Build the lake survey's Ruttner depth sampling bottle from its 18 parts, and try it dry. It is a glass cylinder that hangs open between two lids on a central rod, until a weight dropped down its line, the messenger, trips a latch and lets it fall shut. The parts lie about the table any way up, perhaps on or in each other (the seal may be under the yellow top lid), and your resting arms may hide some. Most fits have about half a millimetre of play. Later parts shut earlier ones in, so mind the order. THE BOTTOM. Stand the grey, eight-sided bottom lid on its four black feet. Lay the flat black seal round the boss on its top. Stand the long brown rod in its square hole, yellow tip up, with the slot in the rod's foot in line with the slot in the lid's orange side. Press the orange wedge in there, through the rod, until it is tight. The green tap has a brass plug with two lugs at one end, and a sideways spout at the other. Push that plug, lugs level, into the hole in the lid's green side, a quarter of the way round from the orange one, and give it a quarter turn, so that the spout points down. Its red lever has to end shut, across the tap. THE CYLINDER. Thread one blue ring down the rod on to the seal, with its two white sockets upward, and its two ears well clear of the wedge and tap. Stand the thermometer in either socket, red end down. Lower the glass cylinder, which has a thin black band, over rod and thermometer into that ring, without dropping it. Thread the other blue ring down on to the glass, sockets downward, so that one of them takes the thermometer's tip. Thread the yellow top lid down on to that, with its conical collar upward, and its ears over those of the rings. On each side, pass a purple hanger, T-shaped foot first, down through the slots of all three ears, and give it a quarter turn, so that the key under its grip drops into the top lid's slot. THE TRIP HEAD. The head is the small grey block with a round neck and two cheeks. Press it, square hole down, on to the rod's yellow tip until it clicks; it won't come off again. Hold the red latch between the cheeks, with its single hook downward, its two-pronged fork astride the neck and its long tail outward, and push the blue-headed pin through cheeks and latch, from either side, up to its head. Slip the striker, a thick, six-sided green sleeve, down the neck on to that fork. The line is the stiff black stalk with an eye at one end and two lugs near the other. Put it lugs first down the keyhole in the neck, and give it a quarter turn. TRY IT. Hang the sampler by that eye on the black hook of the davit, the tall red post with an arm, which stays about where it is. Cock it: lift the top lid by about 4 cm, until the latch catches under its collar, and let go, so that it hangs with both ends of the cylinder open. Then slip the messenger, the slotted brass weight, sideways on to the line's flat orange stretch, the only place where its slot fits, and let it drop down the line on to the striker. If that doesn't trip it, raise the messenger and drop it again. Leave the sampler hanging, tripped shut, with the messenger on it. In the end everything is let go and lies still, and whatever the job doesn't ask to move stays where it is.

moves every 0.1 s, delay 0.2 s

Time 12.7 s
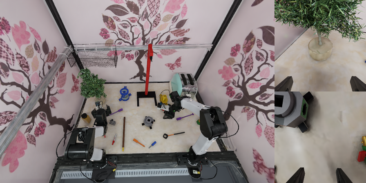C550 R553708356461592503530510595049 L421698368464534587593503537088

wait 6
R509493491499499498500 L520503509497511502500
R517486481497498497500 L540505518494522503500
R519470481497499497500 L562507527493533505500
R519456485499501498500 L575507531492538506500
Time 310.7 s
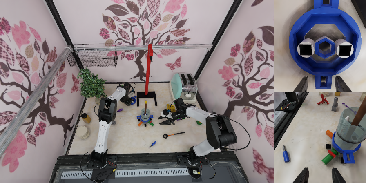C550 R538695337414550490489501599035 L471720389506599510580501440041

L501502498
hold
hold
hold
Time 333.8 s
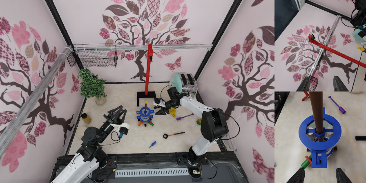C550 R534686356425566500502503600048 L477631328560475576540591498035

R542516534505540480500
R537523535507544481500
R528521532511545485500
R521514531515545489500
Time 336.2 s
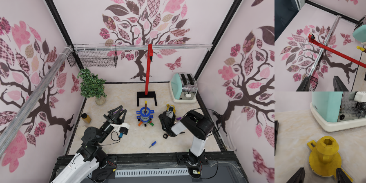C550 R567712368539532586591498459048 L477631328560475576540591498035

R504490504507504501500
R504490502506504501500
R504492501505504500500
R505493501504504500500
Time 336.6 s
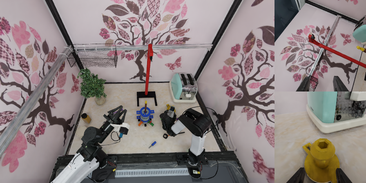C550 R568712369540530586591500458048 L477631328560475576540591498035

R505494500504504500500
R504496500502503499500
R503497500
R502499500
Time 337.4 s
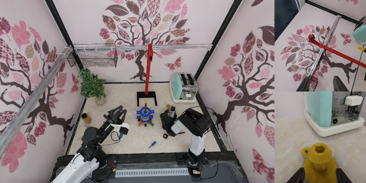C550 R569710369543527586589501455048 L477631328560475576540591498035

R499501506501499501500
R499503512502498502500
R501507517
R501510519501497502500
R500509518501497501500
R500509516500497501500
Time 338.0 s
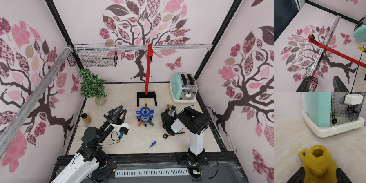C550 R571712372545526585588501453048 L477631328560475576540591498035

R500507512500497501500
R500507510
R498504506500497502500
R495503504500497502500
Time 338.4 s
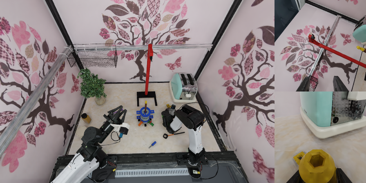C550 R574715376546526585588500452048 L477631328560475576540591498035

R494500503500497502500
R494500503500497502500
R494501502500497502460
R495501502500497501460
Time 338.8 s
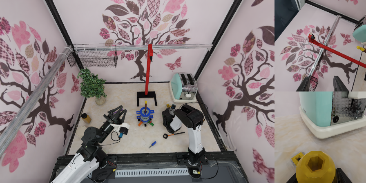C550 R574716377546526585588500452048 L477631328560475576540591498035

R496501501500498501470
R496501501500498501472
R497501501500498501472
R497501501500499501472
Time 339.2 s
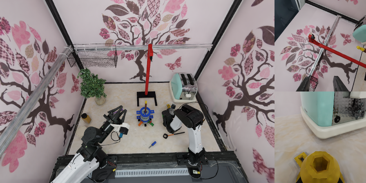C550 R574716377545527585588501453028 L477631328560475576540591498035

R498501500
hold
hold
hold
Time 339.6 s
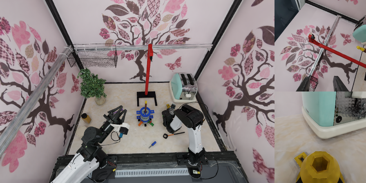C550 R573716378544527586589501454028 L477631328560475576540591498035

R501498498498500499490
R501495497495499497490
R493490497491495495490
R485485498487491494490
R471463500489485495490
R458445502491479496490
R452432499494475497490
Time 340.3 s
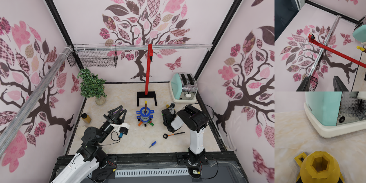C550 R571714377540533586591496459028 L477631328560475576540591498035

R451431494494474497490
R454437488493473495490
R455441485492472494490
R457437482493470495490
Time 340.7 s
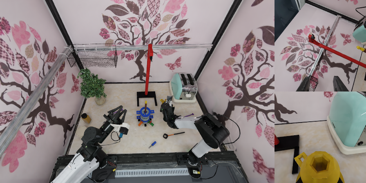C550 R554688378515535593599498485028 L477631328560475576540591498035

R457431480495469497490
R454425476498467500490
R450422474500465502490
R446424469503463503490
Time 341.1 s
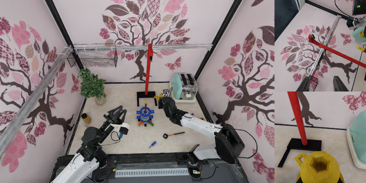C550 R542669375491538592599498510028 L477631328560475576540591498035

R443425466506462504490
R446440462508464504490
R449451460510466504490
R460471462509472502490
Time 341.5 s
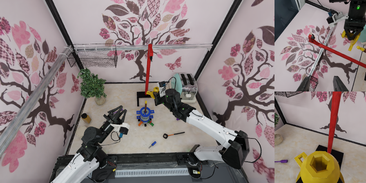C550 R524644367454534582588504548028 L477631328560475576540591498035

R468481466508477502490
R478482474509483503490
R484484479509488504490
R491487485508492504490
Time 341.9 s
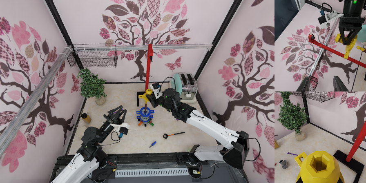C550 R514643359437533570575503566028 L477631328560475576540591498035

R495487489508495505490
R499488492508497505490
R500491493507498504490
R500491493506498503490
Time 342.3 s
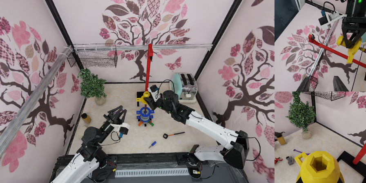C550 R510645356432532566570503571028 L477631328560475576540591498035

R500491494505498502490
R500491494504498501490
R500491494504498501490
R500491494504498501490
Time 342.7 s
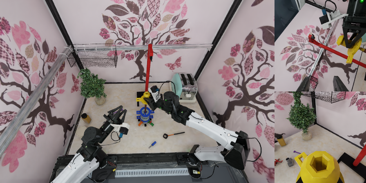C550 R511645356431529566570503572028 L477631328560475576540591498035

R500491494504498501490
R500492495504498501490
R500492496503499502490
R500492499503500502490
R500493500502500502490
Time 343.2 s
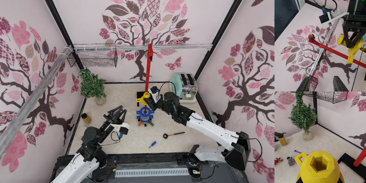C550 R510645354430529565568501573028 L477631328560475576540591498035

R500494501
R501496501
R501497501
R501498501
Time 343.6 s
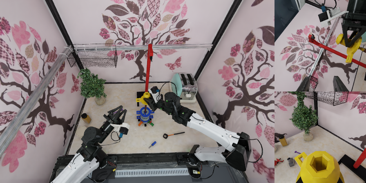C550 R510643354429527565568501573028 L477631328560475576540591498035

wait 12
R499503500
R499506500
R499509500
R499512500
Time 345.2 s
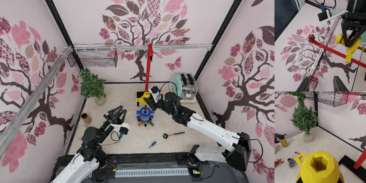C550 R510643354429526565568501574028 L477631328560475576540591498035

R499511500
R499506500
R499503500
hold
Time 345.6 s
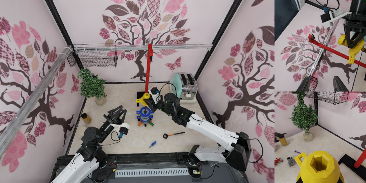C550 R510646354429527565568501574028 L477631328560475576540591498035

R500502500
R500503500
R500503500
R500503500
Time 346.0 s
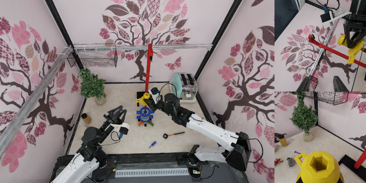C550 R510645354429526565568501574028 L477631328560475576540591498035

hold
hold
hold
hold
